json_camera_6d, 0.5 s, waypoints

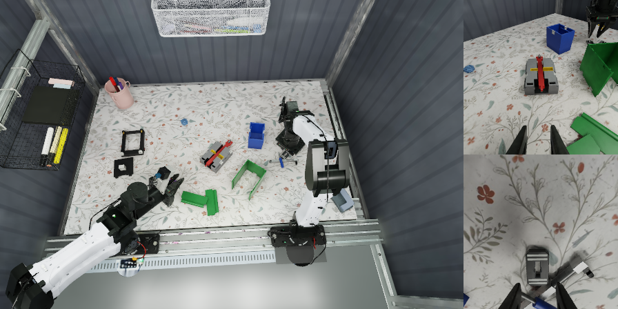R 234 -18 1045, 8 39 92, 73 60 -32, 34. L -189 86 892, 61 -47 64, 76 58 -29, 22. Camera 965, 0 -46 -89
{"right": {"position": [0.234, -0.018, 1.045], "rotation": [0.675, -0.698, 0.239, 0.733, 0.598, -0.325], "gripper": 0.034}, "left": {"position": [-0.189, 0.086, 0.892], "rotation": [0.235, -0.663, -0.711, 0.761, 0.581, -0.290], "gripper": 0.022}}

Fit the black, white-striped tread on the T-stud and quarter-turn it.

{"right": {"position": [0.235, -0.008, 1.073], "rotation": [0.675, -0.699, 0.235, 0.733, 0.599, -0.322], "gripper": 0.033}, "left": {"position": [-0.189, 0.086, 0.891], "rotation": [0.235, -0.664, -0.710, 0.762, 0.579, -0.289], "gripper": 0.022}}
